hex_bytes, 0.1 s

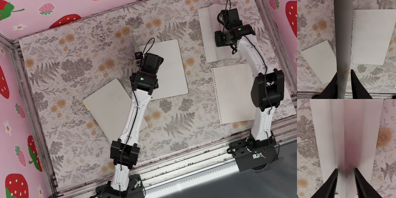R 330 1382 427, -6 97 22, 99 3 14, 40. L -24 1271 212, -9 98 16, 98 6 21, 26. Camera 1422, 0 99 11, 100 0 0

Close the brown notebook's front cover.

80080080080080080028C7FA7FC7FA800800800BBE
